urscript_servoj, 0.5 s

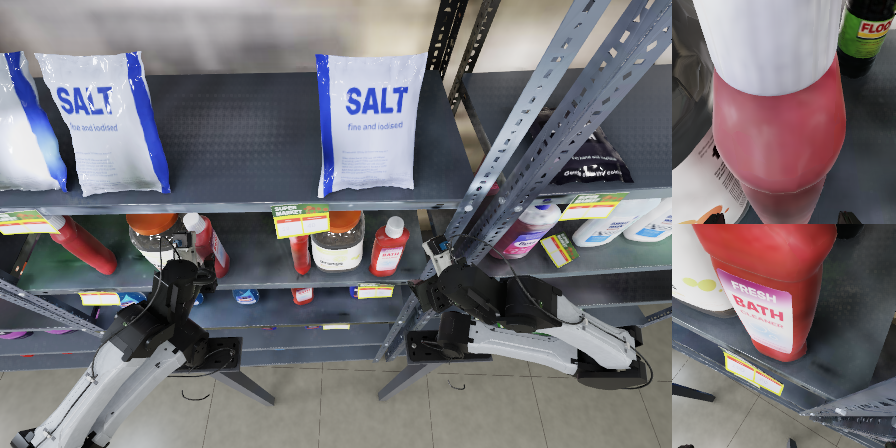R joints 70 21 44 -75 28 33, 114 -234 568, 63 34 -69, 46 -89 -2, 84. L joints -35 12 25 -48 -30 -18, 185 282 543, 87 0 -49, -1 -100 -1, 52. Camera -189 -9 1302, 52 -3 -86, -4 -100 2
servoj([1.2154, 0.3602, 0.7620, -1.3127, 0.4969, 0.5718]) # right
rq_move(24) # right
servoj([-0.6157, 0.2009, 0.4384, -0.8357, -0.5261, -0.3147]) # left
rq_move(111) # left

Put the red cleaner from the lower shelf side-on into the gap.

servoj([1.4898, 0.9855, 0.6120, -0.8299, 0.6339, 0.9127]) # right
rq_move(25) # right
servoj([-0.9393, 0.3033, 0.5491, -1.0841, -0.8076, -0.6655]) # left
